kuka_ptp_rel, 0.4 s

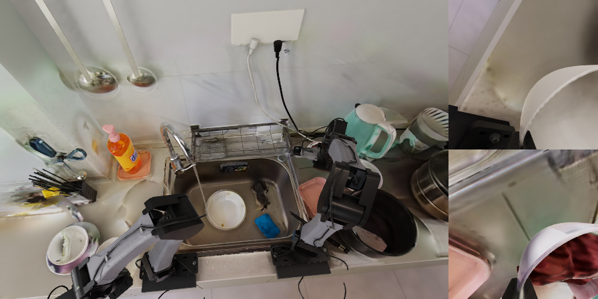R joints -26 92 63 -42 1 -92, 318 -380 95, 29 -14 -95, 87 -38 32, 7. L joints 117 58 36 -67 20 -8, -14 371 84, 29 17 -94, 76 55 33, 4. Camera -141 26 902, 57 -3 -82, -9 -100 -3

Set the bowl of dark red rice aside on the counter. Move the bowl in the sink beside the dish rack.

R: PTP_REL {A1 0.74, A2 1.26, A3 -2.93, A4 4.30, A5 1.38, A6 1.16}
R: GRIP(0.0)
L: PTP_REL {A1 -0.26, A2 1.75, A3 -2.73, A4 3.73, A5 -0.42, A6 1.19}
L: GRIP(0.0)
